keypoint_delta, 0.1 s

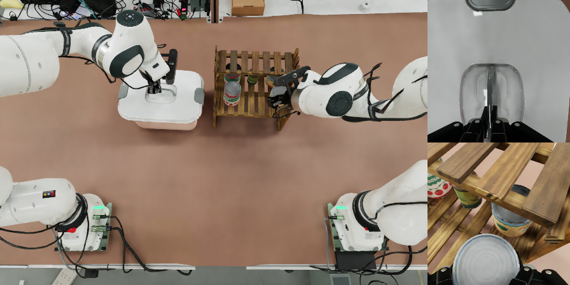R 238 885 505, -24 81 54, 89 -3 45, 67. L -226 869 526, 0 100 -1, -7 -1 -100, 8. Camera 1063, -1 94 33, 100 1 0

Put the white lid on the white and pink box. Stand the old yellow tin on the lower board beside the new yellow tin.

R493508509484501487512505501 L502504504499501468504501536
